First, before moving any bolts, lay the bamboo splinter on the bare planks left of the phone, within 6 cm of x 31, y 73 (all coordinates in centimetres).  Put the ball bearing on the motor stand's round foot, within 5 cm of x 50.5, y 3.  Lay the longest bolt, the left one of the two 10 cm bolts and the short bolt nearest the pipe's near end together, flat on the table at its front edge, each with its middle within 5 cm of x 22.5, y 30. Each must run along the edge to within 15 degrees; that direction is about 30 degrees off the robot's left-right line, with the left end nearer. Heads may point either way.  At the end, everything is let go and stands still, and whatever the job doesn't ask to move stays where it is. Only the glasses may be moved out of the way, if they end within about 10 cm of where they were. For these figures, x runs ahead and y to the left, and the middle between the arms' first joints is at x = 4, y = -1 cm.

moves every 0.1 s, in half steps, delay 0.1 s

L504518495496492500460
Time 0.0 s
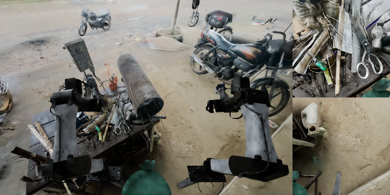C549 R595640350497590544600502503095 L420638352501588548600498500095

L511534489491484501460
L523576474479466499460
L529602464473448498462
L531624456470430495471
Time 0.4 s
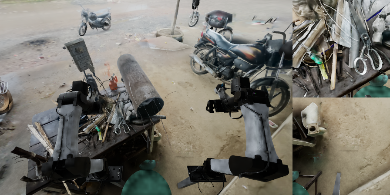C549 R595640350497590544600502503095 L425649348500593536600497508029

L530632456468418494489
L527636457469410491500
L528636459472408489500
L531636463473412486500
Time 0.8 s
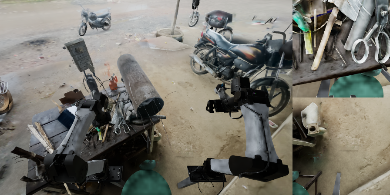C549 R595640350497590544600502503095 L432673339495599514591499542018

L534636468474416484500
L527614478484434485500
L523592490492450488500
L516558502499470491500
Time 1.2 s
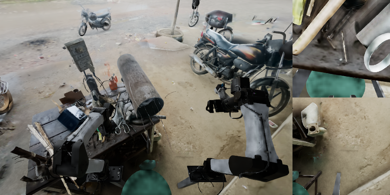C549 R595640350497590544600502503095 L436693334499600499572501570018

L511538504502482494500
L507520503501490496500
L503510497498494499500
L502504494
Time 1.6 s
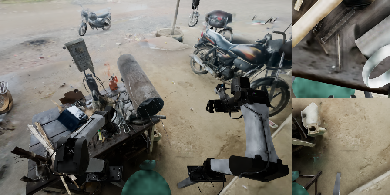C549 R595640350497590544600502503095 L437698336501600502567498574018

L502504490
L500504487494498500500
L500504487494498500500
L500502487
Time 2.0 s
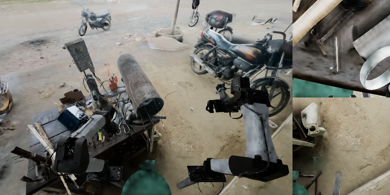C549 R595640350497590544600502503095 L437698336501600502566497575018

L500502487
L500502489
L499502491
L500502494
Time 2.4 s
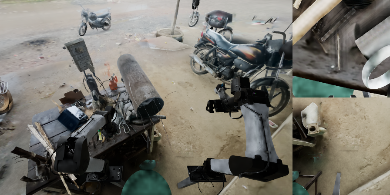C549 R595640350497590544600502503095 L437698335501600501566499575018

L500502496
hold
hold
hold
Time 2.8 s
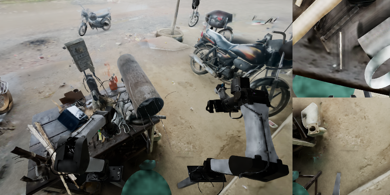C549 R595640350497590544600502503095 L437698334501600500566499575018

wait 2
L497512501502498501500
L497524501
L496540505502496501500
L497546514504496501500
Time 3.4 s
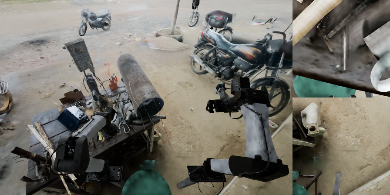C549 R595640350497590544600502503095 L437701332501600497566501576018

L497546520506496500500
L498538523509496499500
L499530525511496500500
L499524525511498500500
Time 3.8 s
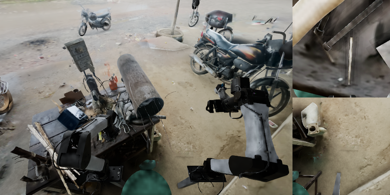C549 R595640350497590544600502503095 L437709332501600496565502576018

L500516523509498499500
L499512519508498501500
L498512516506498500500
L498514512
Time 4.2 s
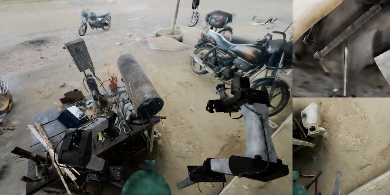C549 R595640350497590544600502503095 L437711333501600498565501576018

L498516512
L498514512
L499510515506500500500
L500508513
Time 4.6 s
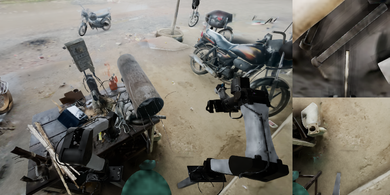C549 R595640350497590544600502503095 L437713333501600497565501576018

L498508510
L498508510
L496508509
L498508510
L498508510
L498508510
L496508509
L498508510
L498508510
L498508510
L496508509
L496508509
L498506510504500500488
L498506510504500500488
L496506509504500501495
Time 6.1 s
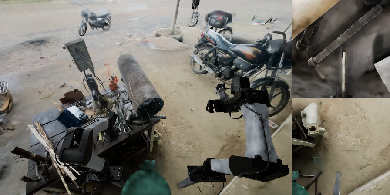C549 R595640350497590544600502503095 L437713333501600498565501576003

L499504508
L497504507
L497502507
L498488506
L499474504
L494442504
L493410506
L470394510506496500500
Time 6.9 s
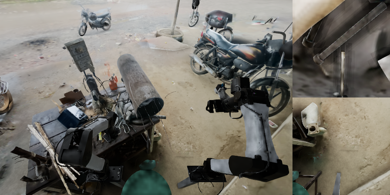C549 R595640350497590544600502503095 L437709333501600498564501577002

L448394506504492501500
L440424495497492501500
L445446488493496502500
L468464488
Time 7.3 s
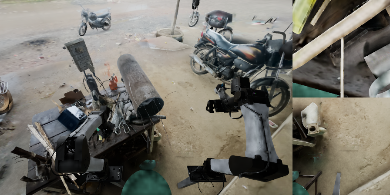C549 R595640350497590544600502503095 L429698336501600501559499581002

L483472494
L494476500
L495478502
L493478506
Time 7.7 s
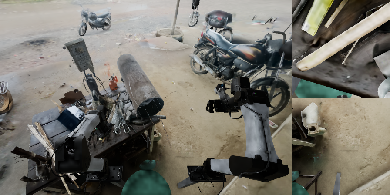C549 R595640350497590544600502503095 L428697334501600498559501580002

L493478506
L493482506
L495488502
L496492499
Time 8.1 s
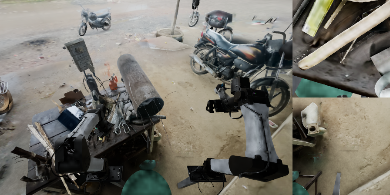C549 R595640350497590544600502503095 L427695335501600499560500580002

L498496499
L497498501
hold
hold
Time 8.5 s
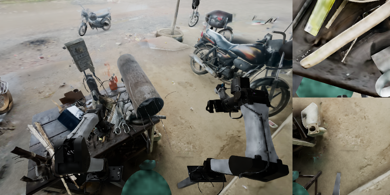C549 R595640350497590544600502503095 L427694335501600499560500580002

hold
L499500502504508501510
L499498504505516504510
L500496506512540509506
L499498508516558515500
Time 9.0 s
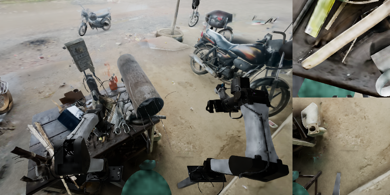C549 R595640350497590544600502503095 L426693335499600502565499576011

L499504508518570515500
L502514505518574515500
L502530505513560511500
L503542508510546508500
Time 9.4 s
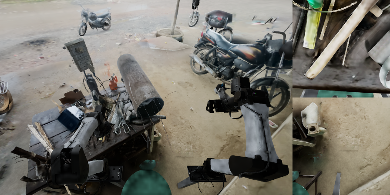C549 R595640350497590544600502503095 L425693335494599511585499553011

L505542510507528505500
L504538512505518504500
L506526513506510502500
L507518511504508501500
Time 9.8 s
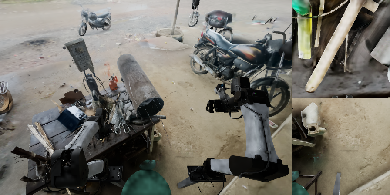C549 R595640350497590544600502503095 L425697335494599514590500544011

L506516507
L506516502
L506516500
L506516500
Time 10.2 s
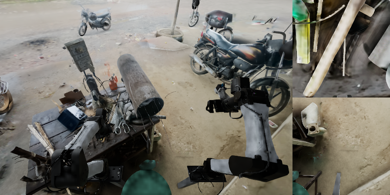C549 R595640350497590544600502503095 L425697336493599516591499542011

L506514500
L504510501
L502504501
hold
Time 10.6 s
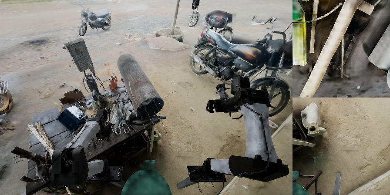C549 R595640350497590544600502503095 L426699336494599515591500541011

hold
hold
L501512498
L502524501500502500500
L502536501
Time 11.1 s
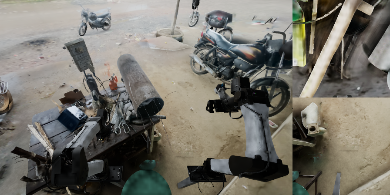C549 R595640350497590544600502503095 L426701336494599515591500541011

L502538505500504500500
L501528509
L500522511
L500518511
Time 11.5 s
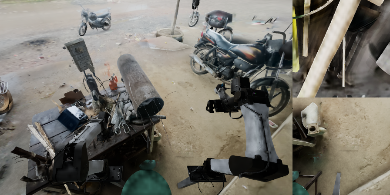C549 R595640350497590544600502503095 L426706335494599513592501540011

L501518509
L500518506
L500512506
L500512504
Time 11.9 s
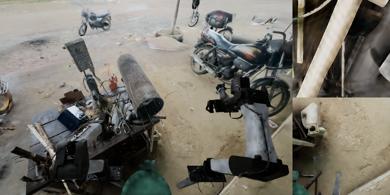C549 R595640350497590544600502503095 L426709335494599514592500539011

L500514504
L501514503
L501508503
L500502504
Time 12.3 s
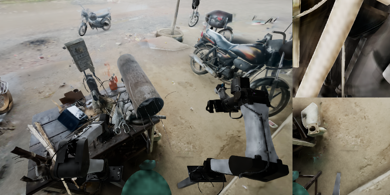C549 R595640350497590544600502503095 L426711335494599514592500539011

L500500504
hold
hold
hold
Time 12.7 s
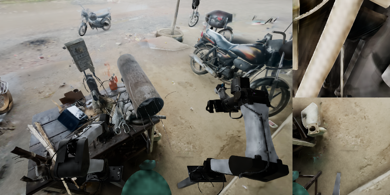C549 R595640350497590544600502503095 L426711336494599515592500539011

hold
L500500500501500498495
L500500500501500498495
hold
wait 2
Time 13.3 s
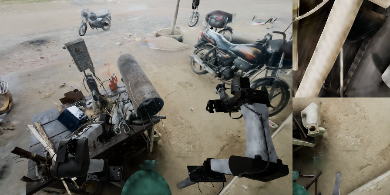C549 R595640350497590544600502503095 L426711336494599515592500539003

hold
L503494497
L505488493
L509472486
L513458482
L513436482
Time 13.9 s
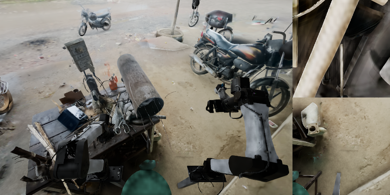C549 R595640350497590544600502503095 L427709335495599516593499538003

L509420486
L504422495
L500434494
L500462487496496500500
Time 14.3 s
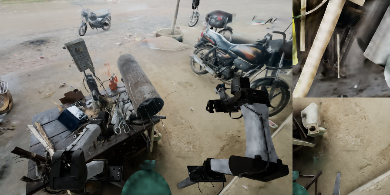C549 R595640350497590544600502503095 L428699335495598517593498537002

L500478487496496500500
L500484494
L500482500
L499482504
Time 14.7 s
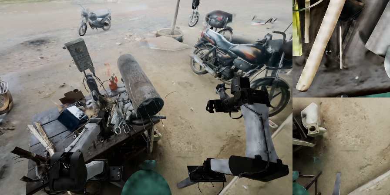C549 R595640350497590544600502503095 L428699332495599514593500538002

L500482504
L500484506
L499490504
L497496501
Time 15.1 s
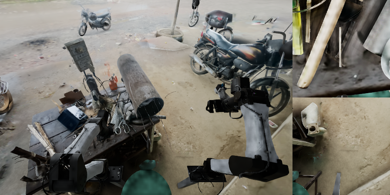C549 R595640350497590544600502503095 L429696333495599515592499539002

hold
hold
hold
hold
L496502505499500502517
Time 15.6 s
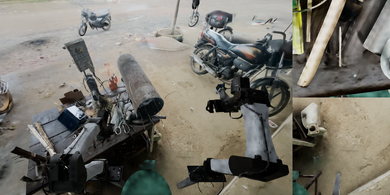C549 R595640350497590544600502503095 L429696333495599515592499539002

L495504507499502502517
L493514512499502502510
L492524514
L492534514
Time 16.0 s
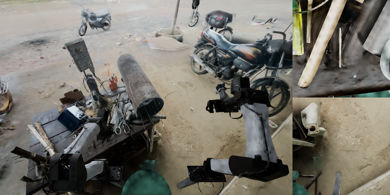C549 R595640350497590544600502503095 L428697334495599515592499539019

L494542511502504501500
L492544503
L494542498
L496530499
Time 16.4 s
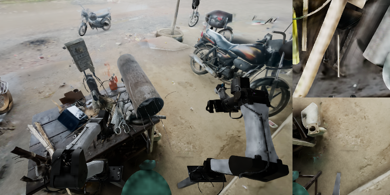C549 R595640350497590544600502503095 L428701335495599516592499538019

L496522499
L497520497
L497520492
L497520490494502500500
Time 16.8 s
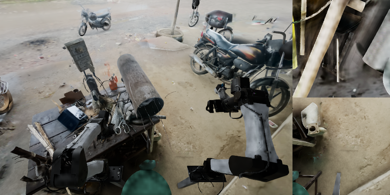C549 R595640350497590544600502503095 L428701336495598518592498538019

L497520490494502500500
L497516490
L498510495
hold
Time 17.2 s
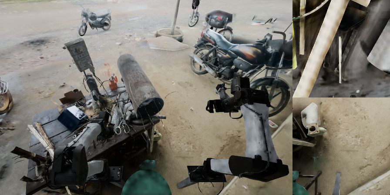C549 R595640350497590544600502503095 L427703335494599515593499538019

hold
hold
hold
hold
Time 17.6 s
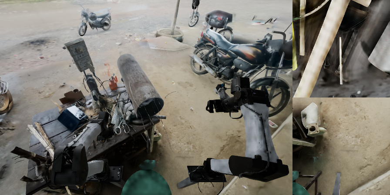C549 R595640350497590544600502503095 L427704335494599516593499537019

L503506499
L503510499
L503522499
L502526501
L501520503
L502516507
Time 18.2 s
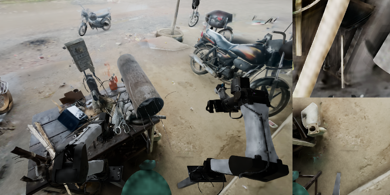C549 R595640350497590544600502503095 L427708334494599514593500537019

L501512509
L502516507
L502516505
L502514505
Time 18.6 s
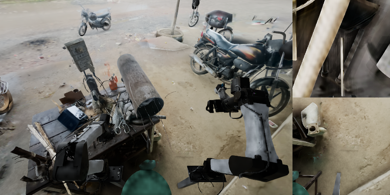C549 R595640350497590544600502503095 L427710334494599514593500537019

L502514505
L502510505
L502504505
L502500505
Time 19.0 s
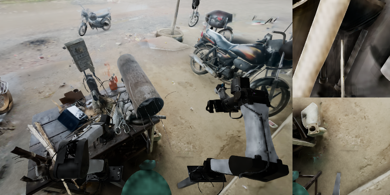C549 R595640350497590544600502503095 L427712335494599515593500537019

L501498503
L501500503502500501487
L502500501500500500487
L502500501500500500495
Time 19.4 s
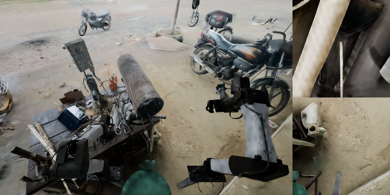C549 R595640350497590544600502503095 L427712335494599515593500537002

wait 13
L500496500
L501494498
L508490495
L515484489
L522480487
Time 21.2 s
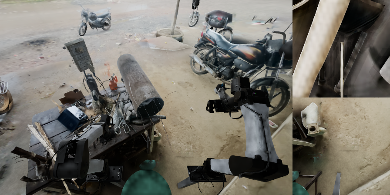C549 R595640350497590544600502503095 L428712335495599515593499537002

L522474487
L514474492
L506474496
L499478502
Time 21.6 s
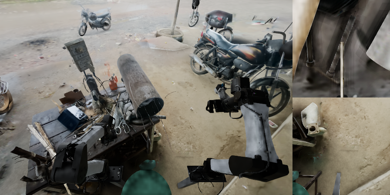C549 R595640350497590544600502503095 L431710332495599513593499537002

L498482506
L497484507
L497484507506500502500
L497484507506500502500
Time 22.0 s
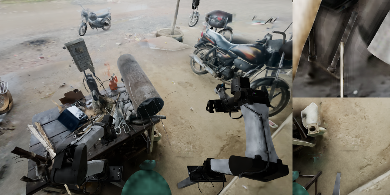C549 R595640350497590544600502503095 L431710331495599513593500538002

L496484509506500502500
L499488508
L498492506
hold
